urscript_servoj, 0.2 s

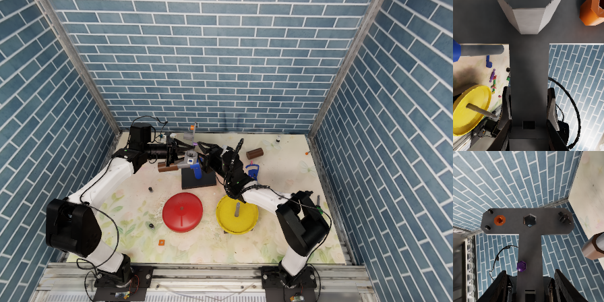R joints 38 99 60 38 -8 109, 405 38 266, 69 72 -3, -25 20 -95, 50. L joints -12 93 77 -15 59 -74, 383 74 280, 24 -93 -28, 28 -21 94, 32. Camera -108 -59 899, 63 -1 -78, 0 -100 2
servoj([0.6618, 1.7281, 1.0519, 0.6569, -0.1481, 1.8948]) # right
rq_move(116) # right
servoj([-0.2099, 1.6254, 1.3360, -0.2676, 1.0278, -1.2910]) # left
rq_move(166) # left

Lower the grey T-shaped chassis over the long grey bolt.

servoj([0.6545, 1.8017, 1.1214, 0.6747, -0.1818, 1.9086]) # right
rq_move(255) # left
